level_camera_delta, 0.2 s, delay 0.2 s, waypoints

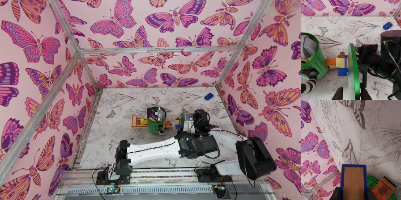R 228 794 465, -42 58 69, -5 75 -66, 31. L 182 613 299, 13 53 84, 99 -8 -10, 24. Camera 888, -1 78 62, 100 1 0

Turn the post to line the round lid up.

R514494494499510493469 L500501500500499500501
